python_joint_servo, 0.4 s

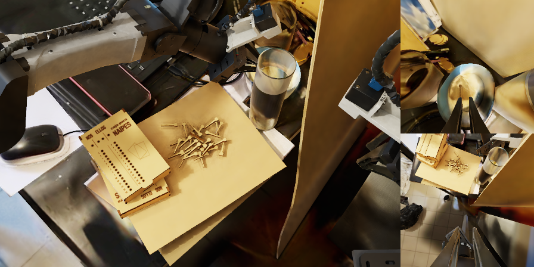R joints 46 46 61 -76 -4 -8, 114 -264 221, 29 40 -87, 82 -58 0, 24. L joints -50 149 126 -20 29 23, 358 -155 60, 3 -80 -60, -100 -6 3, 13. Camera -106 -52 748, 43 0 -90, 0 -100 0
right.servo_j([0.797, 0.801, 1.065, -1.318, -0.075, -0.133])
right.gripper.move(0.024)
left.servo_j([-0.874, 2.603, 2.191, -0.345, 0.511, 0.394])
left.gripper.move(0.013)

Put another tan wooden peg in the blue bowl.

left.servo_j([-0.833, 2.263, 1.851, -0.361, 0.419, 0.256])
left.gripper.move(0.012)
